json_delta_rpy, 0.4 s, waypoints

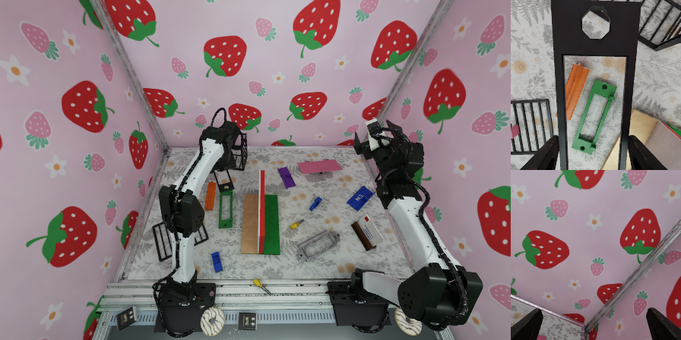R 419 -334 423, 100 1 10, -5 -82 57, 92. L 424 202 210, 28 19 -94, 36 -93 -9, 60. Camera -117 65 878, 62 -1 -78, -1 -100 0

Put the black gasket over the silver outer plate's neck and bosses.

{"right": {"position": {"x": -0.1, "y": 0.0, "z": 0.1}, "rotation": {"roll": 0.1, "pitch": 0.1, "yaw": 0.0}}, "left": {"position": {"x": -49.8, "y": -140.4, "z": 87.6}, "rotation": {"roll": 2.3, "pitch": -13.2, "yaw": -23.1}, "grip": 0.21}}
